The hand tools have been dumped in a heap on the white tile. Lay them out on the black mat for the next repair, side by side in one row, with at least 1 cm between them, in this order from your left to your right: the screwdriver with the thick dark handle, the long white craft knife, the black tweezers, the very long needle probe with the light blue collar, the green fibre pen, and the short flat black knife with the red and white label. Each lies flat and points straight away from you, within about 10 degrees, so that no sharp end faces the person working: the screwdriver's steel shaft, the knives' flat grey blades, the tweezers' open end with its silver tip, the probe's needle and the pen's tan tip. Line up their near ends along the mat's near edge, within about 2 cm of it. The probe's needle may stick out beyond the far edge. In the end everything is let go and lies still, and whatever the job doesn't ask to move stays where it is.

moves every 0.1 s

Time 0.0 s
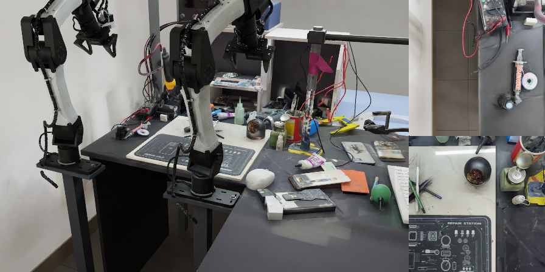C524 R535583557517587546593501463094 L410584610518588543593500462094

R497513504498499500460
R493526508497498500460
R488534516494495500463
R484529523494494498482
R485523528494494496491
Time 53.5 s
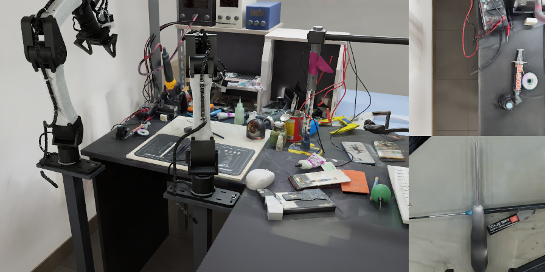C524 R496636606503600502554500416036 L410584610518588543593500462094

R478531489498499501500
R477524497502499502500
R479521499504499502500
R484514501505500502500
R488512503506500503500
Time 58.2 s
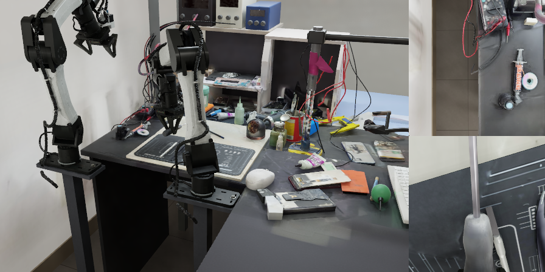C524 R470644574505600495581493441020 L410584610518588543593500462094

R469491470504484506490
R468494470504484506490
R468495471504485506490
R477493482504489506490
R481498488504492507490
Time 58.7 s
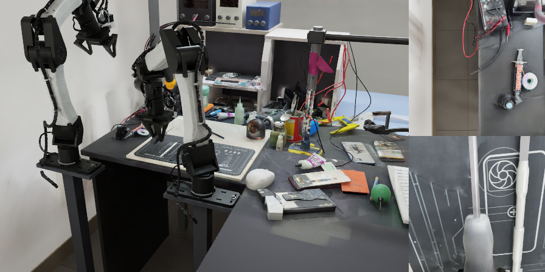C524 R461645562505600496590494456020 L410584610518588543593500462094

R485503492504494506490
R484506490503494506490
R483504492503494506490
R486499497504496506490
R489499500503498506490
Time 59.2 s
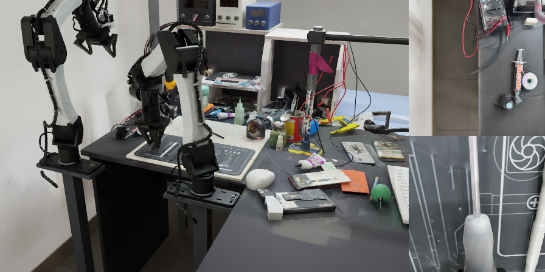C524 R458649558505600496592494461020 L410584610518588543593500462094

R491500501503499506490
R492502501503499506490
R492504501502499505490
R492502501502499505490
R491502501502499505490
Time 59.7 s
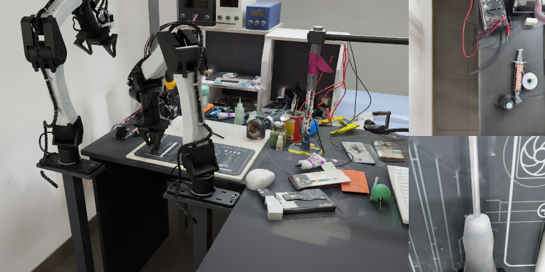C524 R457651559503600499592496461020 L410584610518588543593500462094

R492505500501499504490
R493504499500499504490
R493502499500499504490
R494502499500499504490
R494502498499499503490
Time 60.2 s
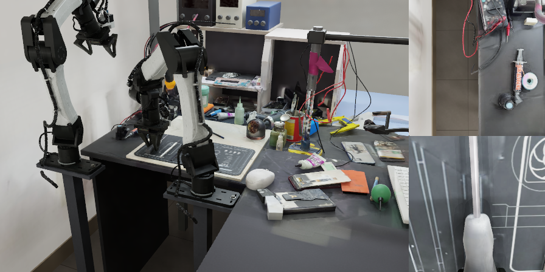C524 R457652559502600500592498461020 L410584610518588543593500462094

R495501498499499503490
R495501498499499503490
R495501498499499503490
R495501498499499503490
R495501498499499503490
R495501498499499503490
R495501498
R497501498
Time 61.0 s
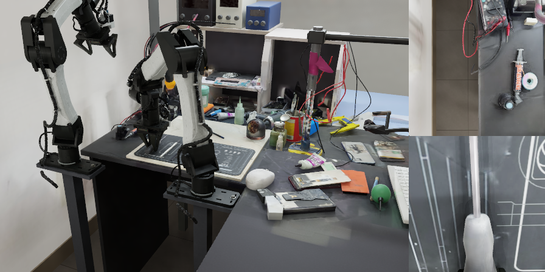C524 R456652559500600499592499461020 L410584610518588543593500462094

R498501498
hold
hold
hold
R499500500500499500526
R500500500500500500526
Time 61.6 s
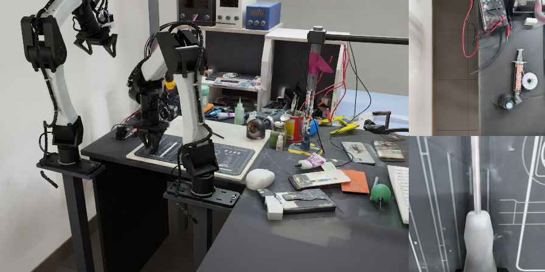C524 R456653559500600499592500462034 L410584610518588543593500462094

R500486500500500500521
R500473501
R509459508500496501500
R517448516501492501500
R529453521501486501500
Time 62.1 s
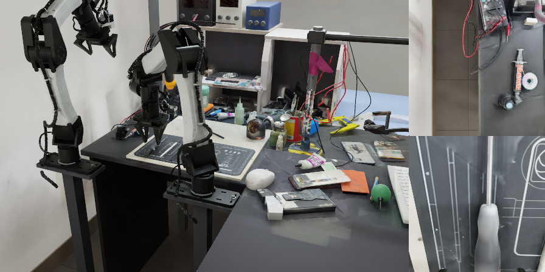C524 R456647561499600499593500465044 L410584610518588543593500462094

R538462523501481500500
R532474514500482499500
R530478515500478500500
R531479519501476500500
R524481517501480500500
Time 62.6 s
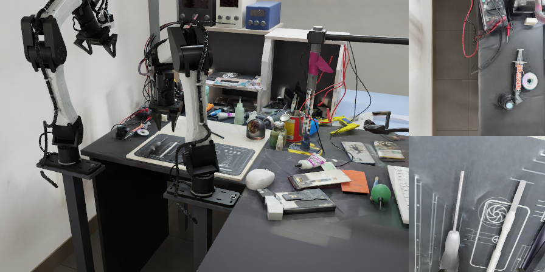C524 R469639572498600501599502485044 L410584610518588543593500462094

R528484519501479500500
R530488520499476499500
R523490515499480499500
R527491518499479499500
R530490519499476499500
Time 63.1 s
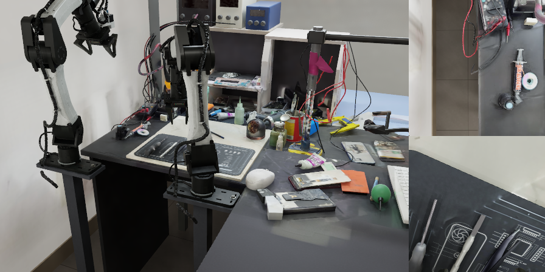C524 R478636579498600502600502507044 L410584610518588543593500462094

R534489526500473499500
R538490529500472499500
R538491527499471499500
R536492525499470500500
R525493515498477500500
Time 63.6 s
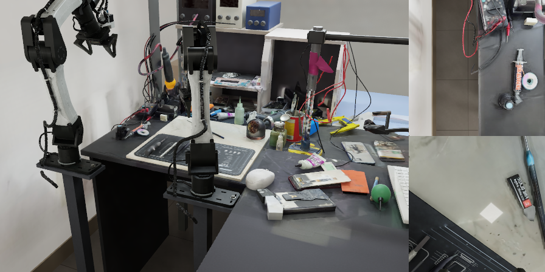C524 R493634592498600504593500536044 L410584610518588543593500462094

R522494511498479500500
R519494509498481500500
R519494511499483501500
R518495510499485501500
R517496508498488501500
